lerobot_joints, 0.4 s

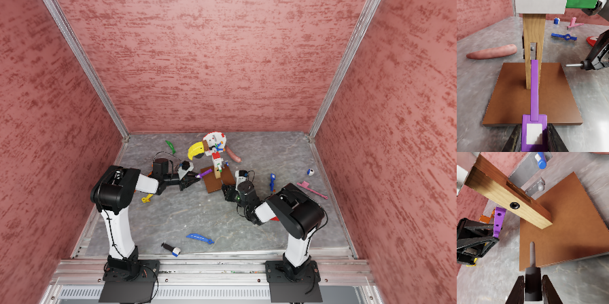R joints 35 104 29 50 -7 46, 335 -46 65, 67 61 -42, 23 -71 -67, 14. L joints -9 118 49 33 56 29, 396 95 60, 30 -89 -33, -95 -33 1, 23. Camera -124 -60 889, 64 0 -77, 0 -100 0
{"right_j1.pos": 34.8, "right_j2.pos": 103.7, "right_j3.pos": 28.8, "right_j4.pos": 50.1, "right_j5.pos": -7.1, "right_j6.pos": 45.9, "right_grip.pos": 16, "left_j1.pos": -8.6, "left_j2.pos": 118.1, "left_j3.pos": 49.4, "left_j4.pos": 33.4, "left_j5.pos": 56.0, "left_j6.pos": 29.5, "left_grip.pos": 26}

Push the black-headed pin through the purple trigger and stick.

{"right_j1.pos": 34.6, "right_j2.pos": 105.7, "right_j3.pos": 34.1, "right_j4.pos": 51.9, "right_j5.pos": -6.9, "right_j6.pos": 48.7, "right_grip.pos": 0, "left_j1.pos": -8.6, "left_j2.pos": 118.1, "left_j3.pos": 49.4, "left_j4.pos": 33.4, "left_j5.pos": 56.0, "left_j6.pos": 29.5, "left_grip.pos": 0}
